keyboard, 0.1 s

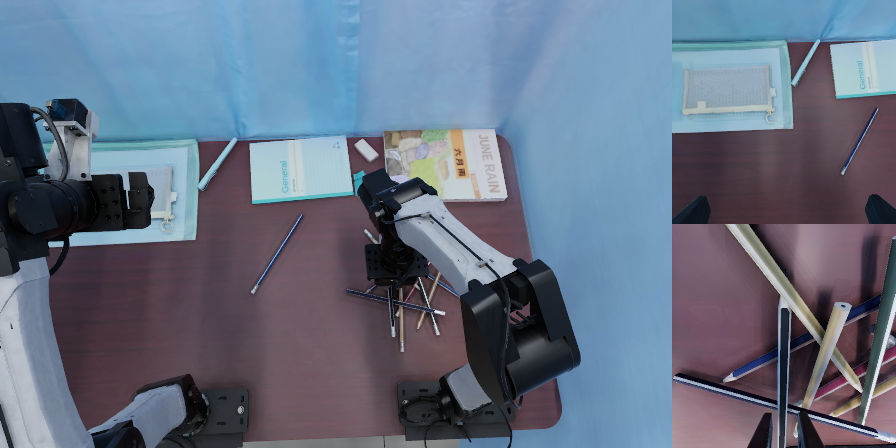R 111 819 196, 2 97 -24, 100 -1 4, 18. L -289 553 248, 0 87 50, 100 -1 3, 95. Camera 867, 1 93 36, 100 -1 0

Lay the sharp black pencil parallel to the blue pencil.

R> f3 s1
